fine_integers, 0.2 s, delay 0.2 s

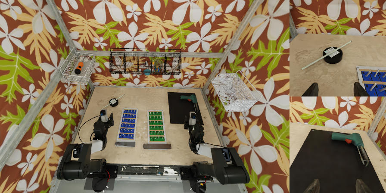R 350 -307 117, 97 -9 -22, -6 -99 15, 49. L 357 311 125, 98 1 -20, 1 -100 3, 49. Camera -87 33 909, 62 0 -78, 2 -100 1
34981,-30700,11736,23359,762,18606,4920,35735,31086,12476,24282,444,19752,4926

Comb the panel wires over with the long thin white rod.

33846,-27565,11741,24485,6559,16577,4375,36912,32623,10474,26123,-3424,15500,4357
